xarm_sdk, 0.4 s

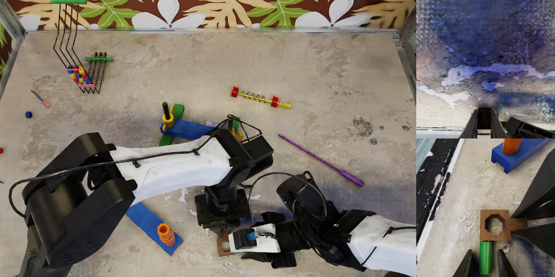R 117 -75 14, -8 70 -71, 99 14 3, 27. L 153 -28 15, -36 -6 -93, 16 -99 0, 13. Camera -6 -5 720, 48 1 -88, 1 -100 -1
right.set_servo_cartesian([117.2, -74.5, 14.0, 177.9, -45.1, 99.5])
right.set_gripper_position(248)
left.set_servo_cartesian([152.9, -28.3, 15.1, 179.9, 21.4, 8.9])
left.set_gripper_position(123)

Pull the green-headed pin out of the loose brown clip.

right.set_servo_cartesian([116.9, -79.9, 12.7, 178.3, -45.2, 99.3])
right.set_gripper_position(0)
left.set_servo_cartesian([152.9, -28.3, 15.3, 179.9, 21.4, 8.9])
left.set_gripper_position(0)
